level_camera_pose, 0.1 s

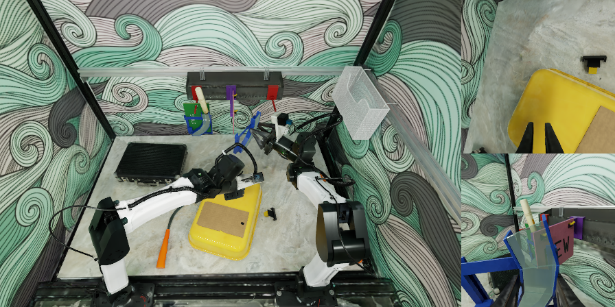R 90 558 584, -79 -14 60, 60 5 80, 35. L 38 708 450, 46 73 51, 20 47 -86, 10. Camera 908, 0 77 64, 100 0 0
R523639396421486560560505580035 L509677362546573551520547414010

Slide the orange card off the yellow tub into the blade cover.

R523639396421486560560505580000 L510692355524589539491542410003
